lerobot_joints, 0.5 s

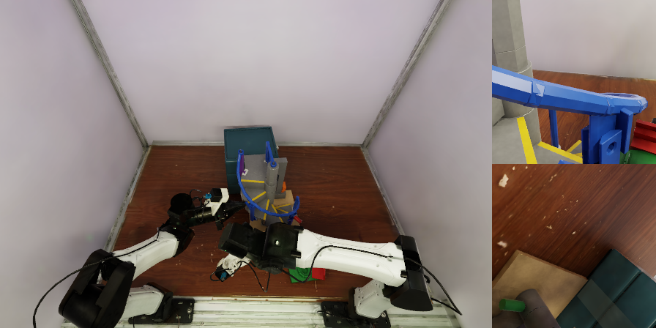R joints 76 92 84 -56 27 -69, 163 50 202, 52 28 -81, 50 67 55, 11. L joints -23 75 27 48 52 2, 262 56 224, 27 -96 0, -96 -27 -2, 0. Camera -110 35 874, 64 1 -77, 2 -100 0
{"right_j1.pos": 75.9, "right_j2.pos": 91.8, "right_j3.pos": 83.9, "right_j4.pos": -56.4, "right_j5.pos": 27.2, "right_j6.pos": -68.8, "right_grip.pos": 11, "left_j1.pos": -23.5, "left_j2.pos": 74.7, "left_j3.pos": 27.0, "left_j4.pos": 48.1, "left_j5.pos": 52.1, "left_j6.pos": 1.5, "left_grip.pos": 0}

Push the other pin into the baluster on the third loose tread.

{"right_j1.pos": 72.0, "right_j2.pos": 87.8, "right_j3.pos": 83.8, "right_j4.pos": -48.1, "right_j5.pos": 26.8, "right_j6.pos": -76.0, "right_grip.pos": 0, "left_j1.pos": -23.5, "left_j2.pos": 74.7, "left_j3.pos": 27.0, "left_j4.pos": 48.1, "left_j5.pos": 52.1, "left_j6.pos": 1.5, "left_grip.pos": 0}
